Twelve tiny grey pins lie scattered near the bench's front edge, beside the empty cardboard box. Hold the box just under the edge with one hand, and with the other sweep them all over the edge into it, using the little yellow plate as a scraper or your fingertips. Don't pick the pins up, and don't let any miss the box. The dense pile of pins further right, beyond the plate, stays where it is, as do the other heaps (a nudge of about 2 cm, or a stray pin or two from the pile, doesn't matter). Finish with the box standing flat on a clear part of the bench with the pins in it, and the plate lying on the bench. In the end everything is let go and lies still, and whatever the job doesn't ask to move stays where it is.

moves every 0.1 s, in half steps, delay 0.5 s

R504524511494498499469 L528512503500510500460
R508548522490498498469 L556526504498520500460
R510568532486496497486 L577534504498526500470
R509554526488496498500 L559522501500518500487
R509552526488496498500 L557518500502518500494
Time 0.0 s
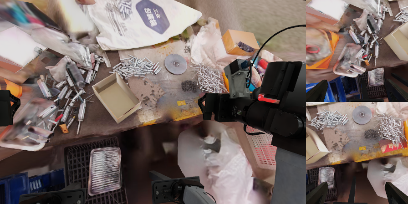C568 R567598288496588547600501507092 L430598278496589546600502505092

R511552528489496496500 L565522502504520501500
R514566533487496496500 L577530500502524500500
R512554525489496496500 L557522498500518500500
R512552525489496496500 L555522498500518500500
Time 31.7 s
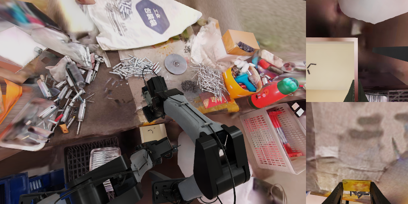C568 R535675294498600503589501545043 L545699253538592507519499402003

R527510452494518497490
R526500456494514499490
R526492460494510499490
R522476469496508499490
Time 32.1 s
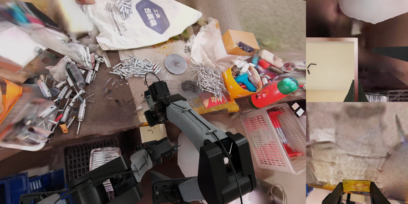C568 R537675289498600503591501542043 L545699253538592507519499402003

R517466473496506499490
R514476480498506500490
R509488494500506500490
R509498498500506500490
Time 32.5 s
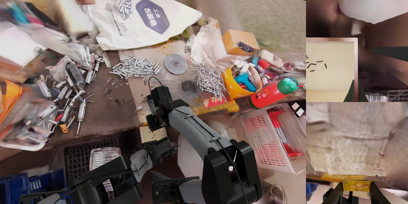C568 R539674284498600502593501537043 L545699253538592507519499402003

R509498498500506500490
R509500498500506500490
R509500498
R509500498
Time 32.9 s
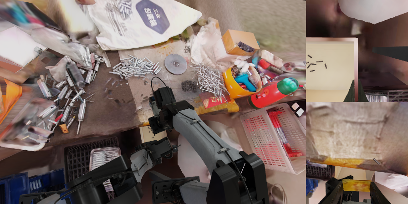C568 R540670281499600500593501536043 L545699253538592507519499402003

R509500498
R509500498
R507500497
R505500495
R503500494
R503502494
R503504494
R503504494
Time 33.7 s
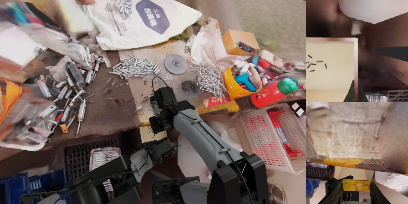C568 R541669281499600500594501535043 L545699253538592507519499402003

R502488513498502500490 L508500501
R500474533498506500490 L514500503
R502476567502508500490 L517500505
R506494589502508500490 L521500506
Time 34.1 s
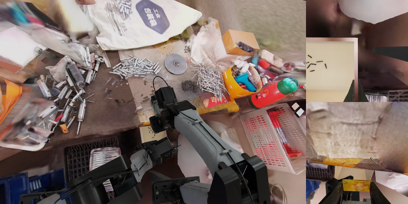C568 R541669281499600501594501534043 L545699253538592507519499402003

R513512586496508499490 L525500509
R509514563496504499490 L523502508
R505534548498502500490 L523506506
R505554540 L524510504
R503562527 L528512505
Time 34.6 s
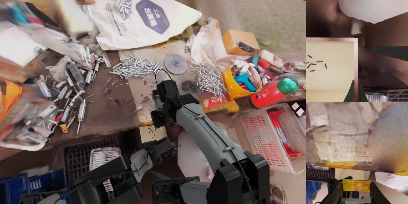C568 R541665288498600502595501530043 L545699253538592507520499402003

R502556511 L528516503
R501540496 L518522499
R504534480494496499490 L509526496
R507532463490496498490 L505526495
